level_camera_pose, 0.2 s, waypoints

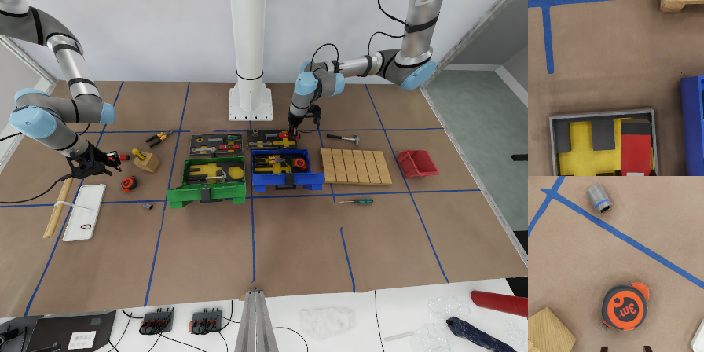R -601 700 331, 0 100 0, -83 0 -56, 34. L 175 723 572, 0 100 0, -2 0 -100, 24. Camera 807, 5 91 42, 100 -5 0
R350675333500600500417500444034 L544681393500600500498500400024

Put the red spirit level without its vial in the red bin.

L565676389500600500477500403000
